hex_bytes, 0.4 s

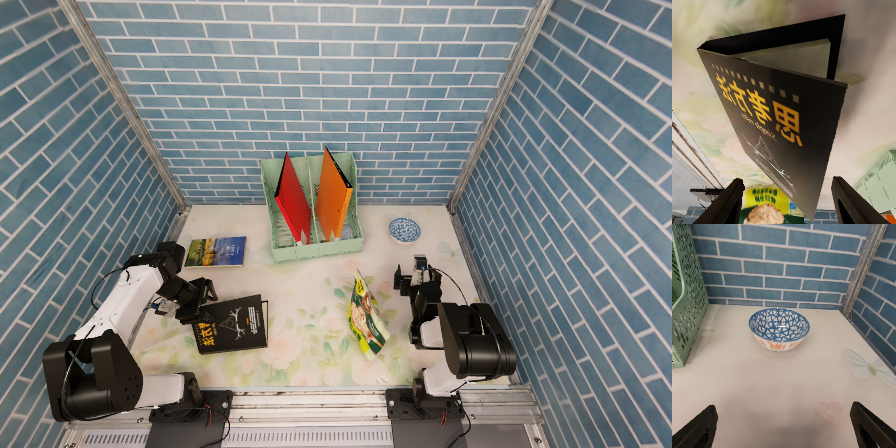R 264 791 481, 8 21 97, 99 -11 -6, 91. L -338 777 332, 34 94 2, -12 3 99, 64. Camera 899, 1 77 64, 100 -2 0

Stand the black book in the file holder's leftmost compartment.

80080080080080080000081A67D83B86E7DC7C57BE
